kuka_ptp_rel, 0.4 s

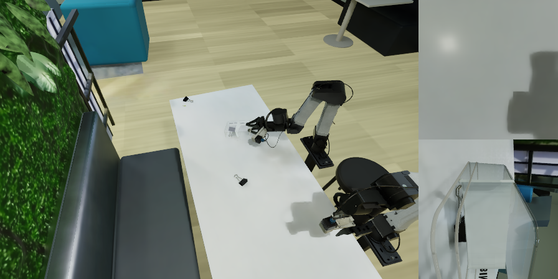R joints -30 94 17 57 2 -90, 326 -421 69, 80 -49 -34, 30 -17 94, 41. L joints -2 74 76 -74 -2 -6, 262 226 204, 30 2 -95, 7 -100 0, 26. Camera 727 422 979, -14 -66 -74, -98 22 -1

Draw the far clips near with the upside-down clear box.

R: PTP_REL {A1 -1.68, A2 7.28, A3 18.85, A4 -8.08, A5 -1.62, A6 -0.22}
R: GRIP(0.0)
L: GRIP(25.6)
